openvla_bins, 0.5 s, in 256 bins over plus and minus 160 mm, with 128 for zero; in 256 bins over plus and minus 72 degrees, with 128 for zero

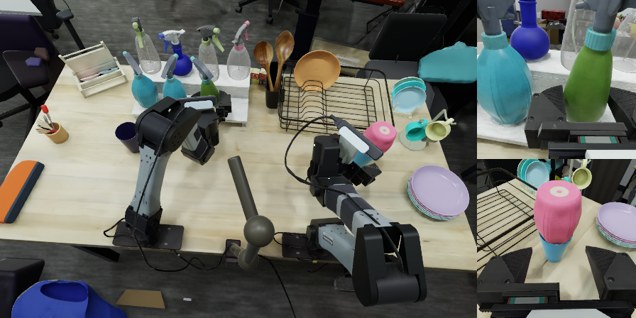R 370 -19 836, 79 -31 53, 58 67 -47, 92. L -104 -237 986, -6 -86 50, 100 -7 0, 66. Camera 849, 1 -49 -87

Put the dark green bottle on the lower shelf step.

128 128 128 128 128 128 254 128 128 127 129 128 128 70
